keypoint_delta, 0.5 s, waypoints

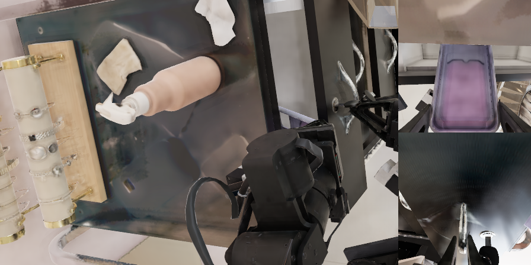R -206 790 -279, -99 16 -1, -16 -99 1, 11. L -217 668 -308, -21 98 6, -24 -11 97, 78. Camera 1543, -49 79 -38, 85 53 0

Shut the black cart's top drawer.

R500500500498489500502511500 L464533498505506482495496501
